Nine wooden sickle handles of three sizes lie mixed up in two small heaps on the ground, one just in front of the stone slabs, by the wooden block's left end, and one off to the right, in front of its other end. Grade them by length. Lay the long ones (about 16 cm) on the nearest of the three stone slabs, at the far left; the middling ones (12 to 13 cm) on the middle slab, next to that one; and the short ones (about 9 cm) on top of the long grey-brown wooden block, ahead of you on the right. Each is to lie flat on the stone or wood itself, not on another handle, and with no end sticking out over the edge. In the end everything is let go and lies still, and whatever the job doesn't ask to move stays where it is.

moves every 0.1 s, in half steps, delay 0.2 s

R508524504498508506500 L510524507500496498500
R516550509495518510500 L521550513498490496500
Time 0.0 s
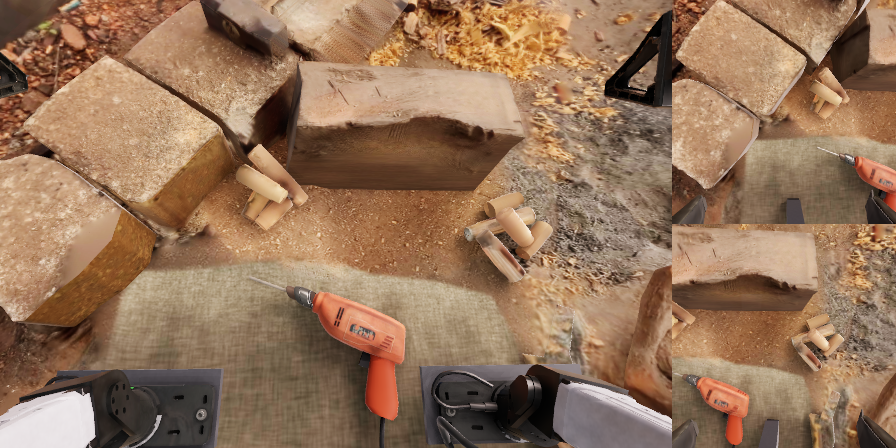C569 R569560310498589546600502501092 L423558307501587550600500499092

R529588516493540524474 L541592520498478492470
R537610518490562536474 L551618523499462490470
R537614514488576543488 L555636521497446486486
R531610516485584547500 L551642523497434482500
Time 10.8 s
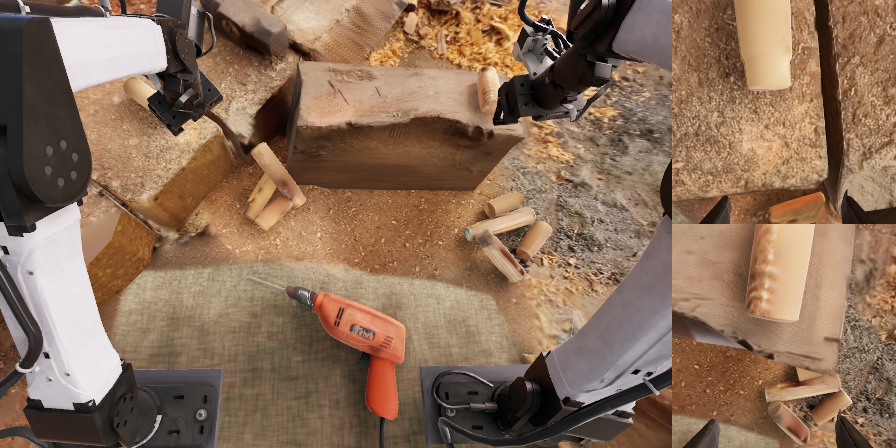C569 R579633348499598521598497520066 L436645359475592528569497572062

R534570358486436497500 L655526412507504476500
R531578361488438499500 L640536425505502478500
R529582365488440501500 L622542436503498482500
R520586385492448504500 L570538474503494486500
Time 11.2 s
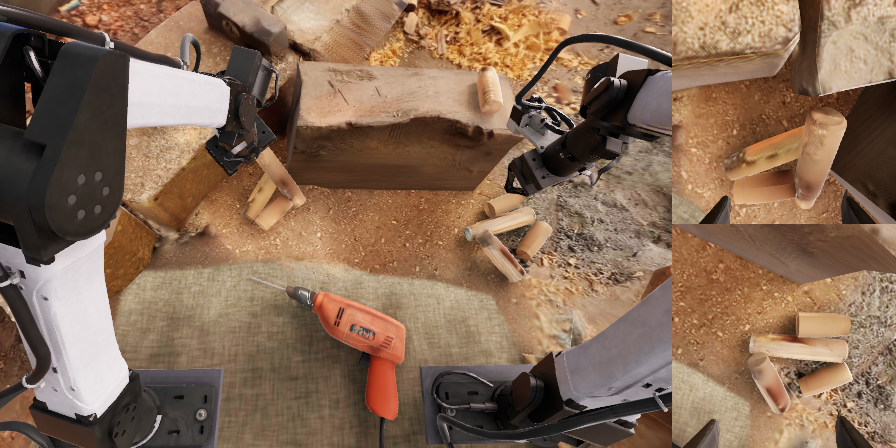C569 R586647325496599511588499547066 L460654346486594532574488567062

R511592402492456504500 L523548491498492492500
R492586431492468506500 L497544490494494498500
R479576449490480507500 L494522494496496498500
R480542467492490508500
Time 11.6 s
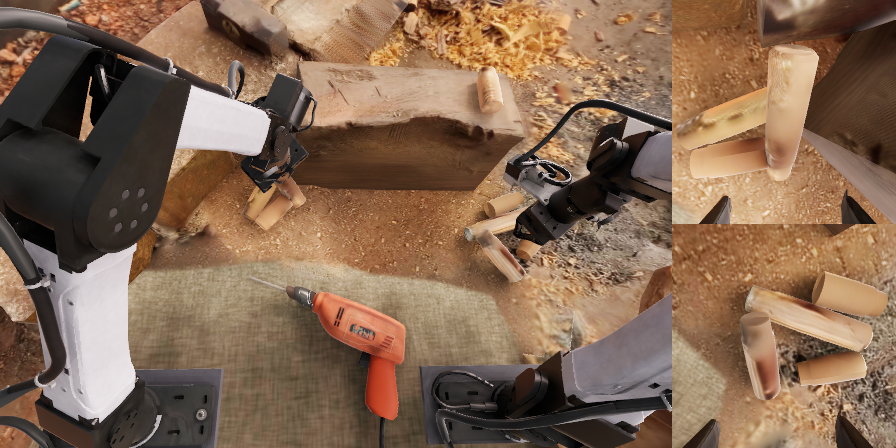C569 R591660313495600508576498565066 L469660344490594533573484567062

R483522473494496508500 L504494500
R487510475496500506500 L504494498
R487508475496500506500 L504496498
R487510475496500506500 L502496498
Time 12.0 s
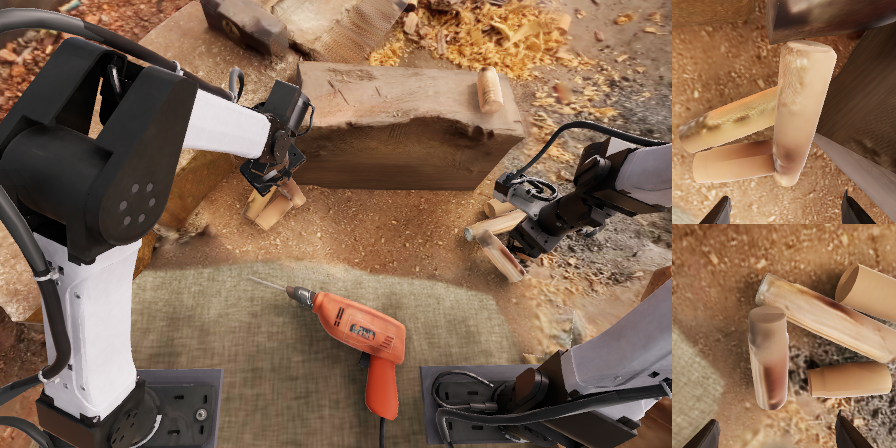C569 R590665312494600507573499568066 L468661344490594533573484567062

R487508473496500506500 L502496498
R489508477496500506500 L500496498
R493504486 L500496498
R496502494 L500496498
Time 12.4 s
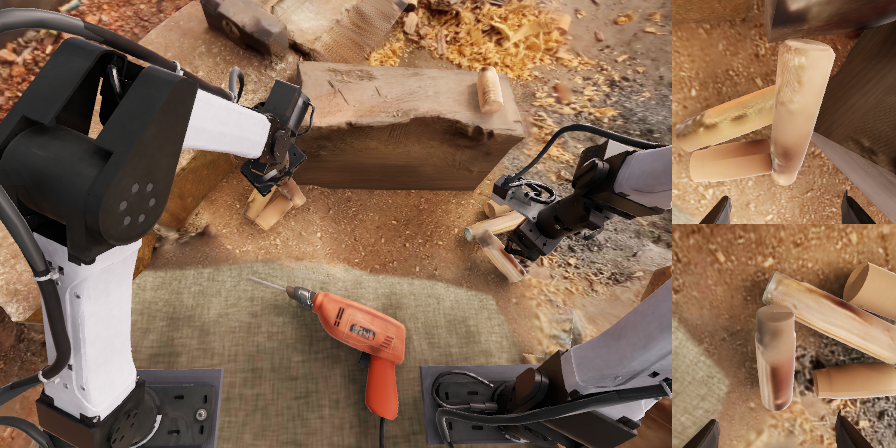C569 R589665310493600506573502568066 L469661345491594533572483568062

R498502494 L498496498
R500502494 L498496498
L498496498
L500496498
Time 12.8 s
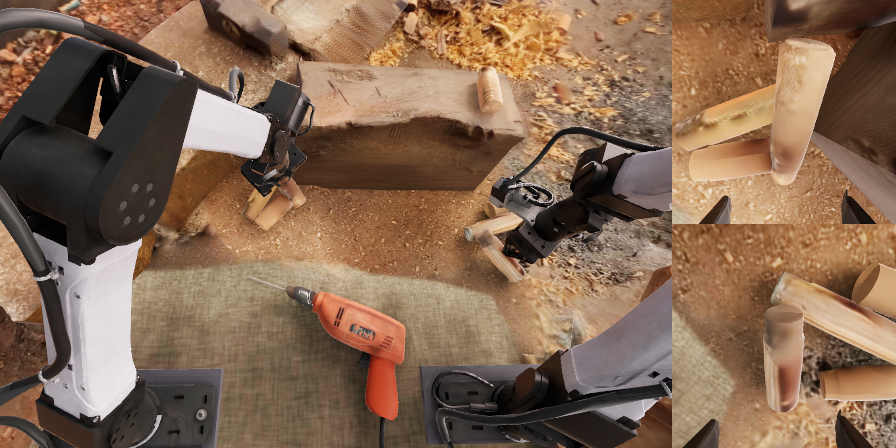C569 R588666309492599506573502568066 L469661344491594533572483568062

L500494500
L500494502
L502492504
L502494504
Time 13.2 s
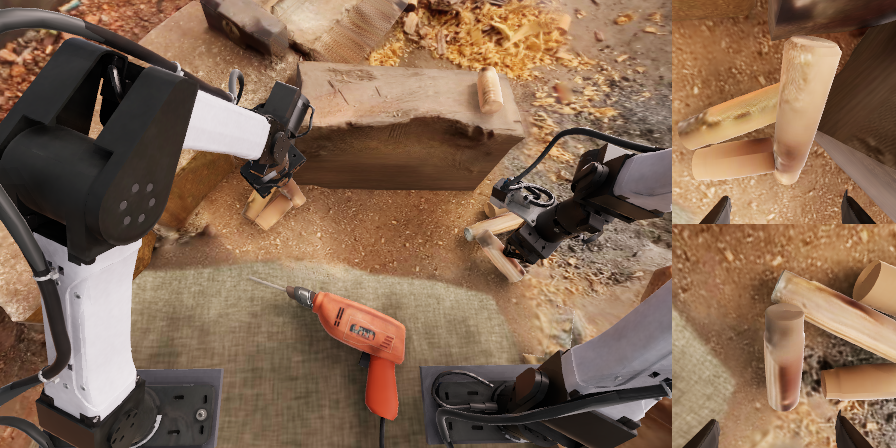C569 R588666309492599505573503568066 L468661344490594533572484568062

L502494502
L500498502
hold
hold
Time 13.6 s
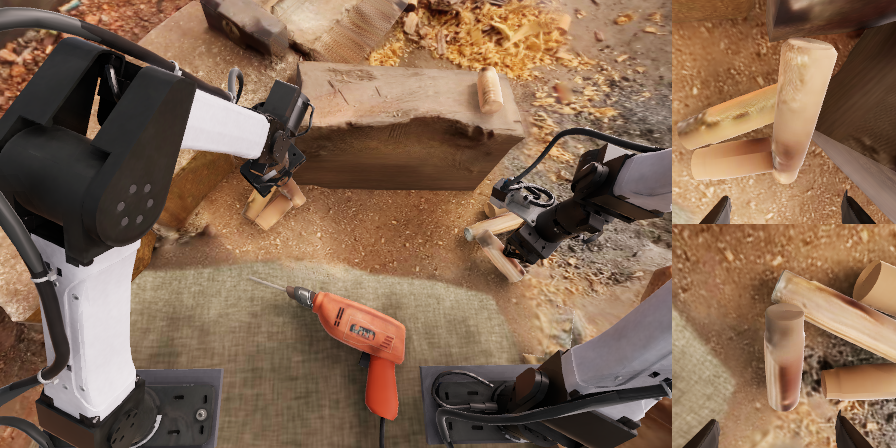C569 R588666309492599505573503568066 L469661344491594533572483568062

hold
L498508506506502506496
L493518512513504513500
L487532515521506523500
L475550511524508533500
L476558499516508535500
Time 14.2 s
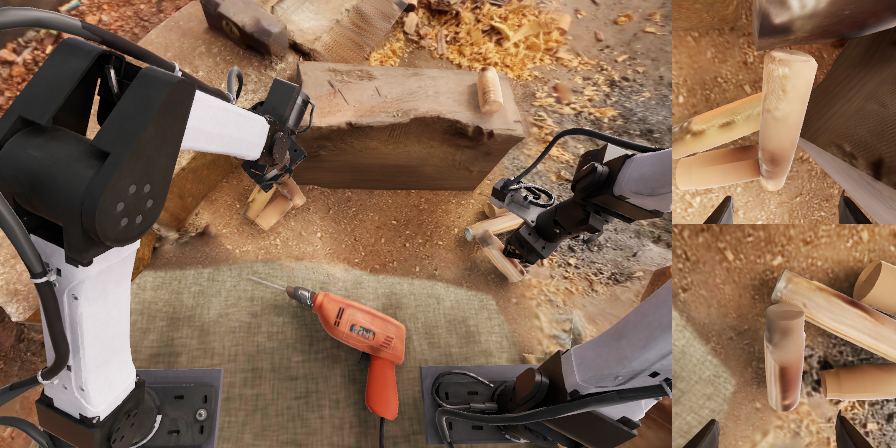C569 R588666309491599505573503568066 L469659349491590543571476566059

L473568481504508536500
L475558475498506530500
L481544479497504522500
L487538479493502518500
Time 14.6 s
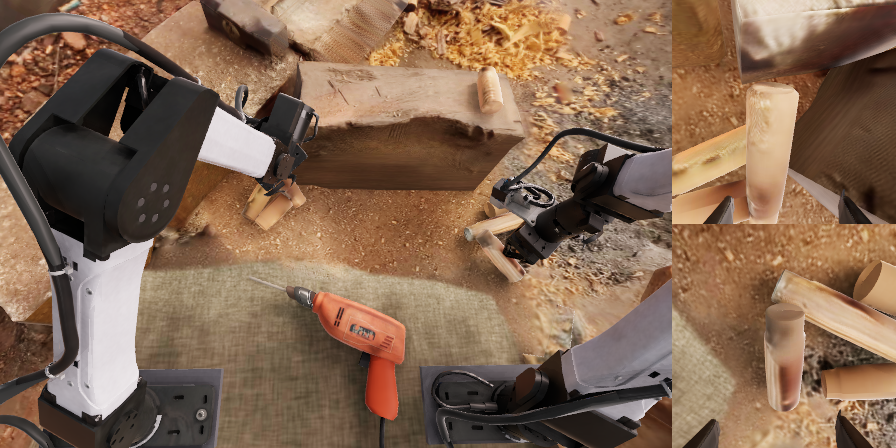C569 R588666309491599505573503568066 L467663352483583554575475561059

L491538477491502514500
L493538478491502512500
L493538478491504512500
L490548497503504514500
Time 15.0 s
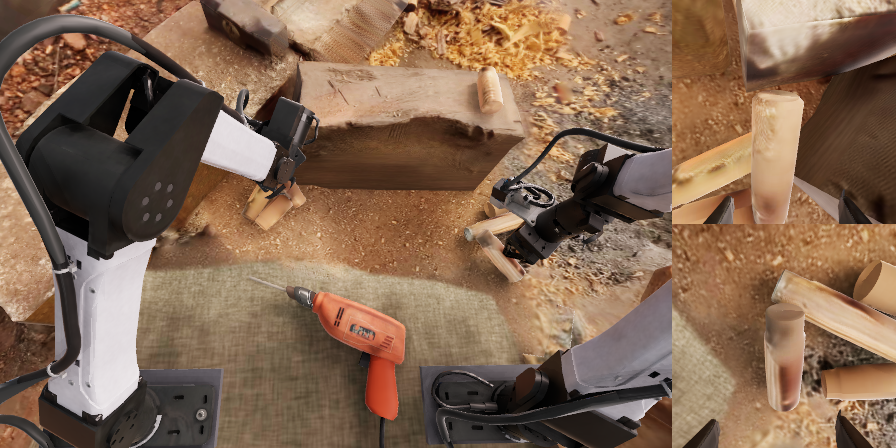C569 R588666309491599505573503568066 L466663352481582554576477561059

L489552519517502515500
L484554529525502515500
L483550527527502515500
L485536521523502513500
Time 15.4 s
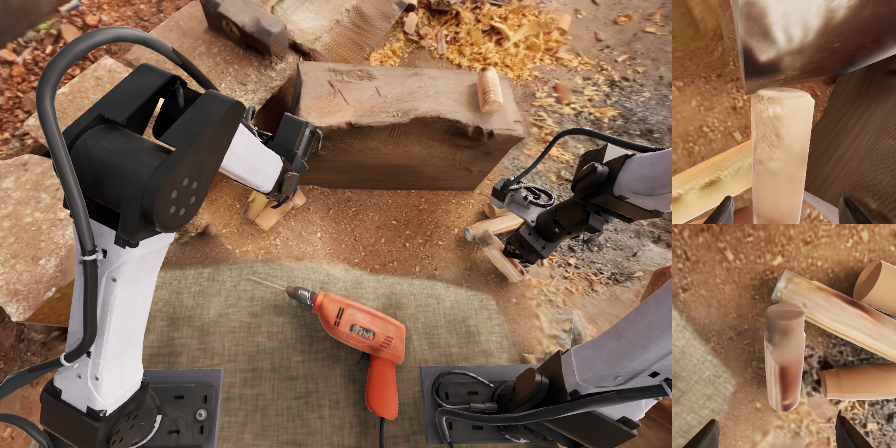C569 R588666309491599505573503568066 L466672354478576561578476558059

L493530516517504511500
L501522510508506504467
L506514506502506502467
L508504506500504500484
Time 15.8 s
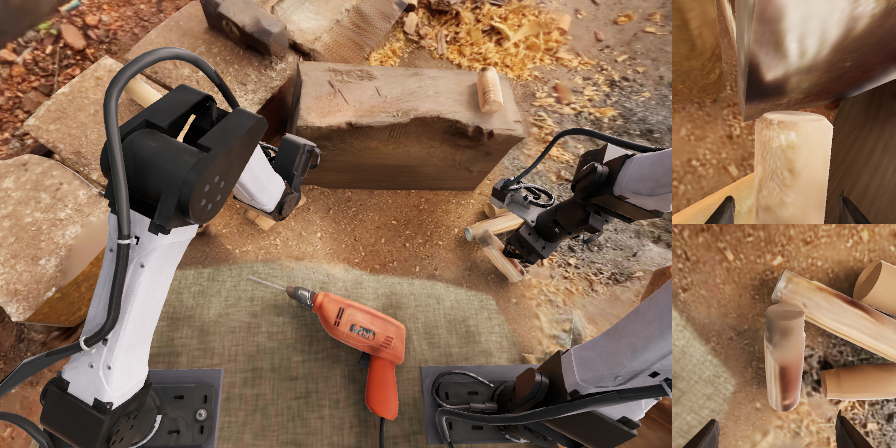C569 R588666309491599505573503568066 L463676357472566570580475555041

L508504506500504498484
L512464503504504496484
L516424499506504494490
L513404483506502494490
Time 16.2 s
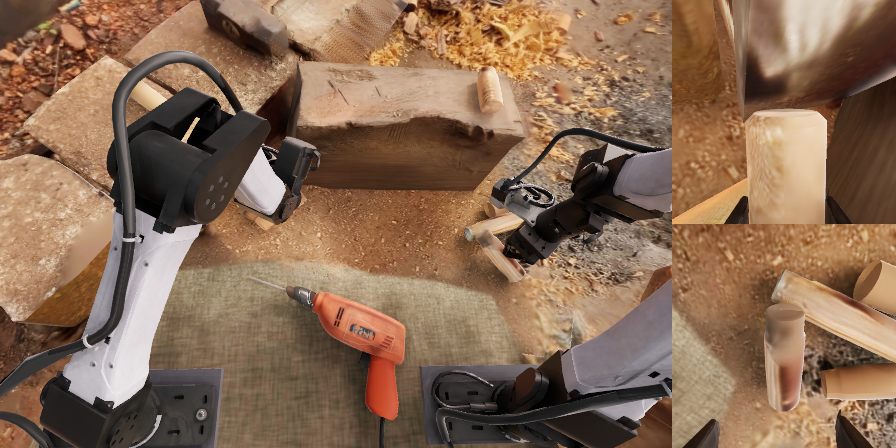C569 R588666309491599505573503568066 L463676357472566570580476555041

L513384481508500492490
L492378462505498488490
L465382436499494488490
L430390426493490486490
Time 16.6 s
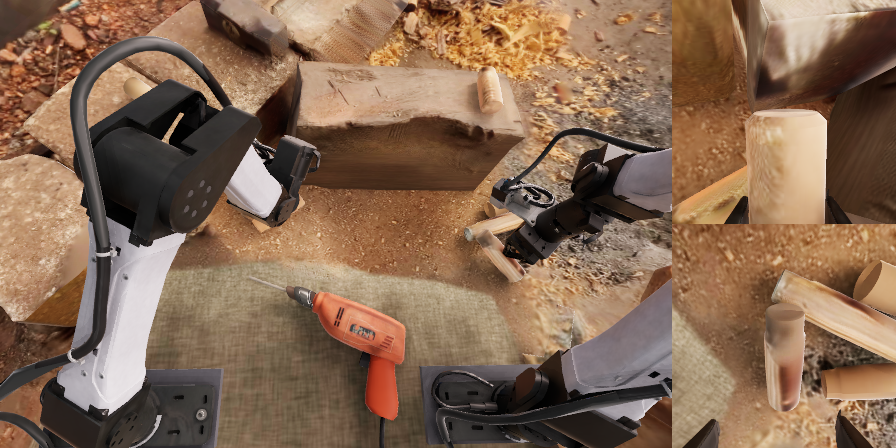C569 R588666309491599505573503568066 L462666349473567569582478553041

L410398431491488481490
L383410444487484479490
L373422449485486481490
L372432455483488481490
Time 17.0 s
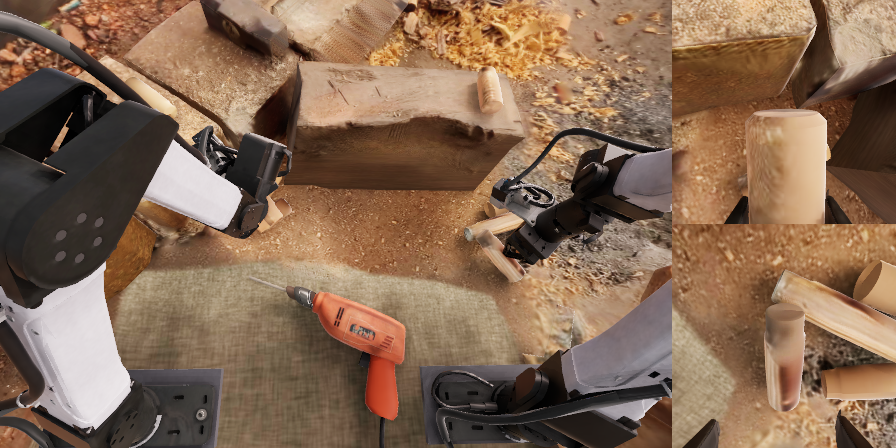C569 R588666309491599505573503568066 L447652335471575559577482561041

L372440459481492483490
L370444467481494483490
L367446473483496483490
L367444487487496483490
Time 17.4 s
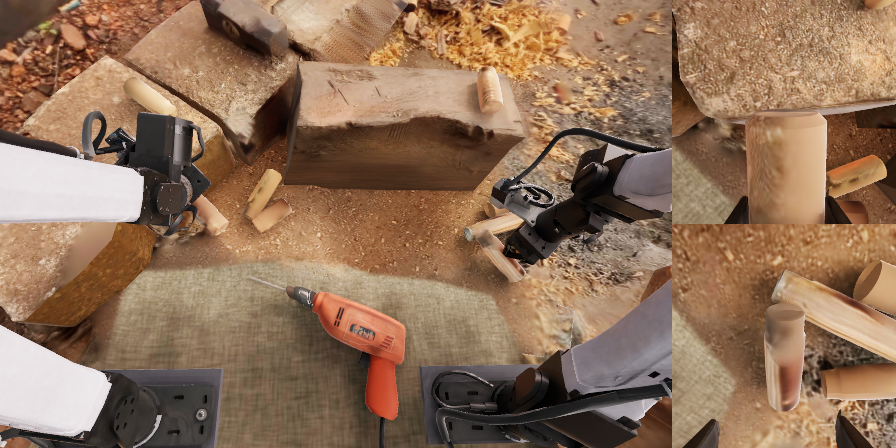C569 R588666309491599505573503568066 L422644324469585542567489573041

L364436505493498486490
L357438514495500490490
L351446516494500492490
L347468518492500494490
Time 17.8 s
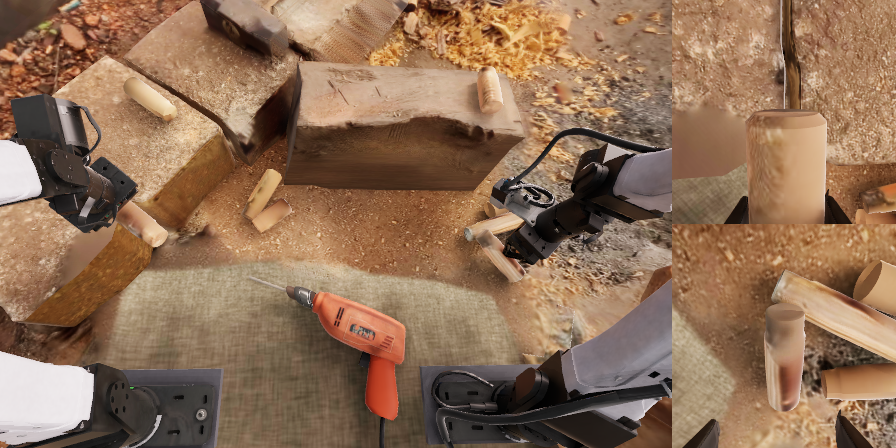C569 R588666309491599505573503568066 L397639318473593525559496580041

L347486514490500493490
L370504527492500494490
L392514540498502496490
L436524541
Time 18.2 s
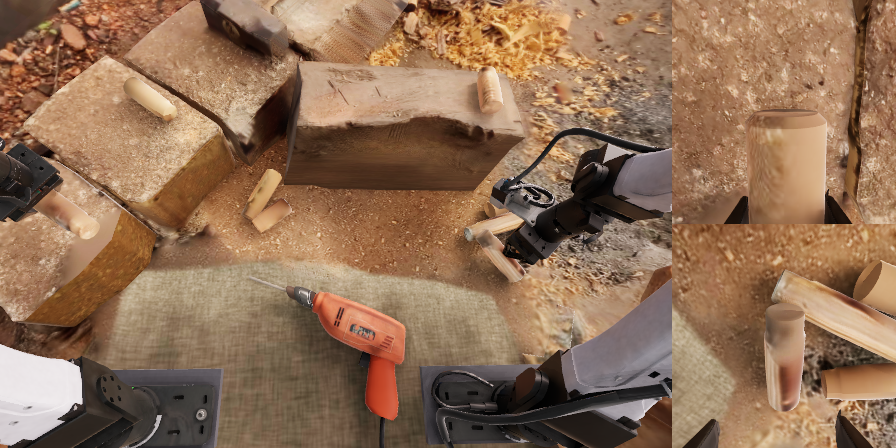C569 R588666309491599505573503568066 L371638318474596514555502584041

L468528530504504496490
L485512519506502498490
L485496519510500501490
L485482519510498501490
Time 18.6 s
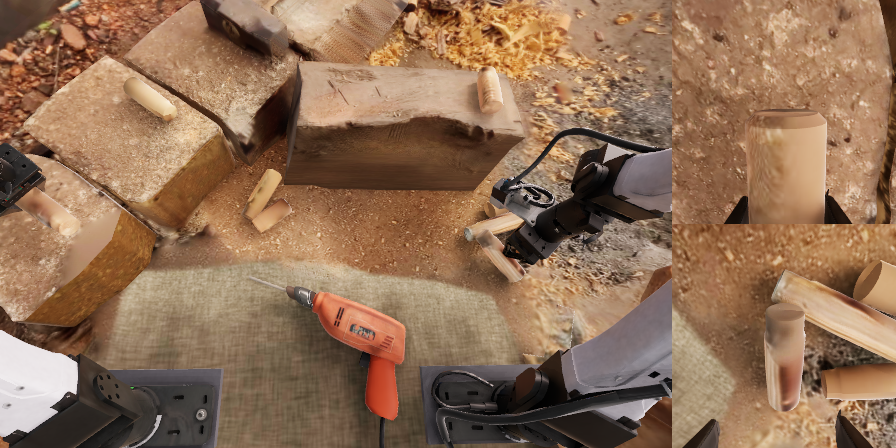C569 R588666309491599505573503568066 L365645321476597511557505582041

L487482515510498501490
L487482515510498499490
L489484513510498499490
L489484513508498500490
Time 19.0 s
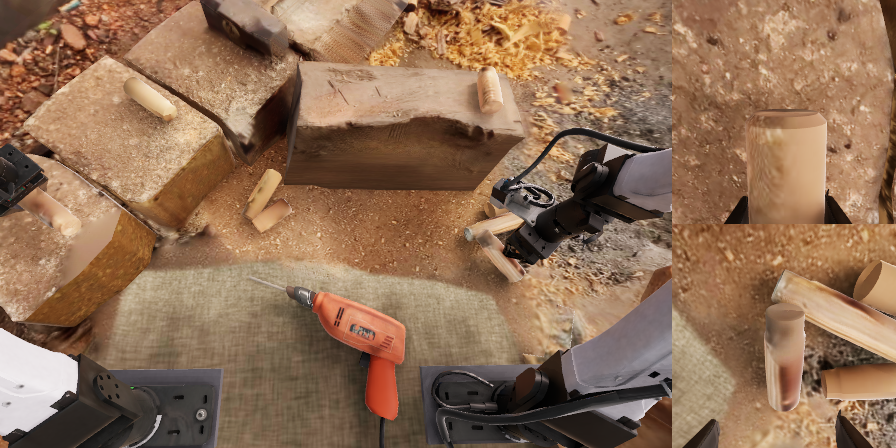C569 R588666309491599505573503568066 L364645322476596512557504582041

L494488508
L496490508
L498492504
L496492504
